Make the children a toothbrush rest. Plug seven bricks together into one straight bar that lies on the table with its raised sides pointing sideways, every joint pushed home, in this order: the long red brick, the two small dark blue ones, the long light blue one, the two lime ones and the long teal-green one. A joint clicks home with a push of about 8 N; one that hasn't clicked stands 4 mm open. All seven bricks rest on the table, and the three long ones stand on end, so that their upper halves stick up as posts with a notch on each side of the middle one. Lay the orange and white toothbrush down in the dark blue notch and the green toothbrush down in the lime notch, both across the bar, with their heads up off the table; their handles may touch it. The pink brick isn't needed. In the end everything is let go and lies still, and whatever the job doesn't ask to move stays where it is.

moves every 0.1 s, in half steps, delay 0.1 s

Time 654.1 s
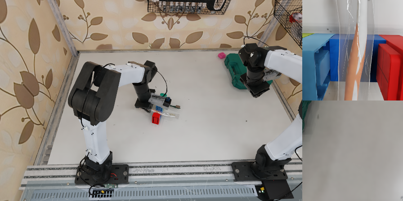C554 R622657376540590513530501405058 L504676362520598494472500404020

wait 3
L501500498500500500518
L501500498500500500518
L501500498500500500516
hold
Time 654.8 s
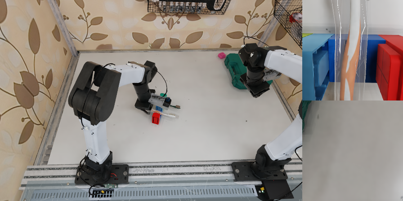C554 R622657376540590513530501405058 L504676362520598494472500404037

hold
hold
L497480501
L496460499
L494440501
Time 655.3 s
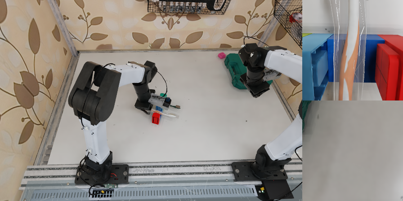C554 R622657376540590513530501405058 L504676362520598494472500404037

L496422507
L494412508505500496500
L491410503
L463428509504490498508
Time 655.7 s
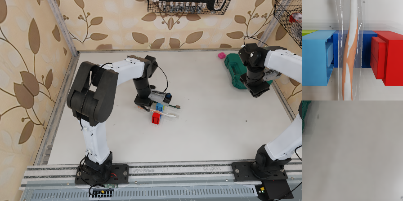C554 R622657376540590513530501405058 L503670362519598492471498404037

L436446513503480499508
L420460516503472499500
L416464521504470498507
L420468519504472498507
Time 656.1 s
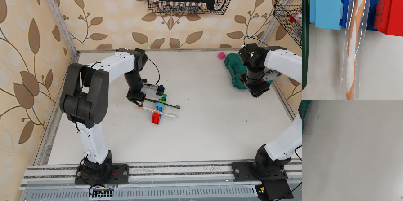C554 R622657376540590513530501405058 L494663365520598495483498402046

L425472515504474498500
L448476509504482498500
L460476507504486498508
L465476506504488498508
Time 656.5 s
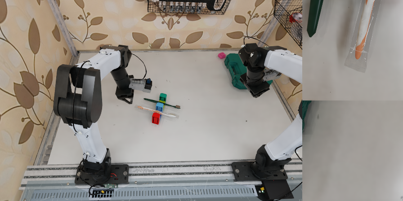C554 R622657376540590513530501405058 L482661368520598497497498400053

L464474507506488499505
L467474510506488499500
L475472509507492497500
L479472510508492498500
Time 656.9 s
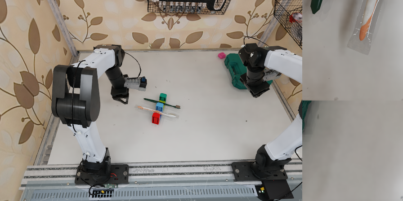C554 R622657376540590513530501405058 L477661369520598498503497400059

L481470511508492498500
L483470511508494498500
L482470512508494498500
L482470512508494498500
